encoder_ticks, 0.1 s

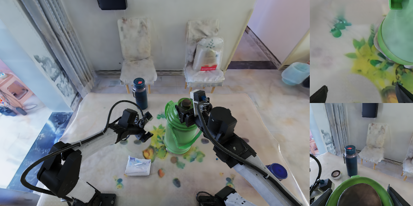R joints 31 59 59 -9 3 0, 320 -119 373, 87 47 -14, 47 -88 1, 73. L joints -28 93 56 -13 17 17, 345 62 107, 42 -55 -73, -79 -62 2, 91. Camera -63 -13 843, 63 3 -77, 2 -100 -2
2400,2717,2720,1945,2082,2048,73,1731,3102,2680,1902,2242,2245,91

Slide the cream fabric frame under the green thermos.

2395,2719,2719,1938,2072,2043,92,1731,3102,2680,1902,2242,2245,91
